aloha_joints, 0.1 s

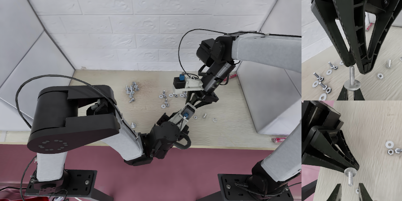R joints 23 100 75 -68 -30 -78, 244 -116 102, -24 44 -87, 96 21 -16, 25. L joints -74 118 41 63 -43 8, 233 -89 70, 85 -49 -18, -53 -80 -30, 9. Camera -85 12 569, 60 3 -80, 3 -100 -1
[-1.291, 2.062, 0.715, 1.096, -0.751, 0.134, 0.10, 0.401, 1.752, 1.301, -1.181, -0.519, -1.353, 0.28]

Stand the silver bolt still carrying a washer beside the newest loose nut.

[-1.291, 2.062, 0.715, 1.096, -0.751, 0.134, 0.00, 0.424, 1.737, 1.281, -1.158, -0.545, -1.322, 0.28]
